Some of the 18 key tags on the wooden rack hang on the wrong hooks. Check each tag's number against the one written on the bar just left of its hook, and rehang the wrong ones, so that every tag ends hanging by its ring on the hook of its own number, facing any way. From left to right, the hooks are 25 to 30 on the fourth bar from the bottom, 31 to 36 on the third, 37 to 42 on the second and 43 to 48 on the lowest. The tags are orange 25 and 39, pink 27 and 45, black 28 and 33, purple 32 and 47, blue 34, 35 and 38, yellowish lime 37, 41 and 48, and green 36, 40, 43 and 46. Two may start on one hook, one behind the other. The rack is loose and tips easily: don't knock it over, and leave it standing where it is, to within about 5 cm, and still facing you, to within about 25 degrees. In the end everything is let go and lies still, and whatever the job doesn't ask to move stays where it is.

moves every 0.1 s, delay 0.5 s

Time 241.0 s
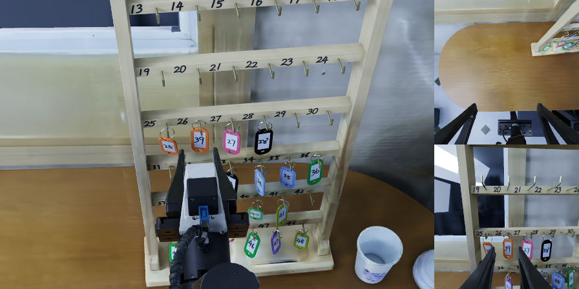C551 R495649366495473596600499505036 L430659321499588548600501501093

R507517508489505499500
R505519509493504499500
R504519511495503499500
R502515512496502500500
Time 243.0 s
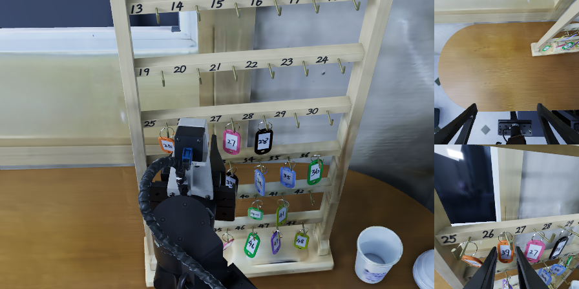C551 R496655376509499600600499491029 L430659321499588548600501501093

R501497491
R502496490500497500500
R503496488500497500500
R504496488500496500500
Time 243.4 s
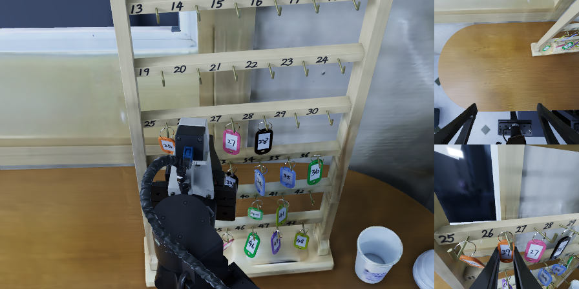C551 R496656376509500600600498491022 L430659321499588548600501501093

R504496488500497500500
R504497489
R503498491
R503497492
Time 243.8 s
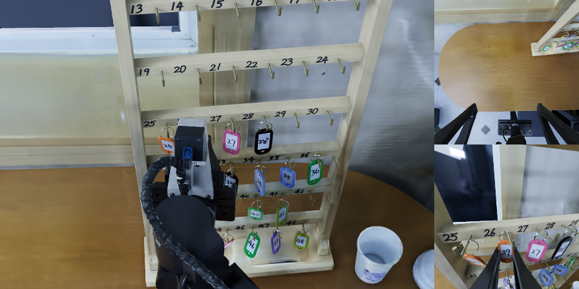C551 R495656376507500600600498493021 L430659321499588548600501501093

R503497493
R503497493
R503497493
R502497494
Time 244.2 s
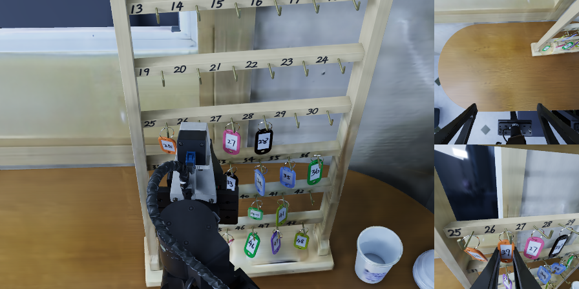C551 R496655374505500600600498495021 L430659321499588548600501501093

R501497496
R500498497
R499498498
R499498498
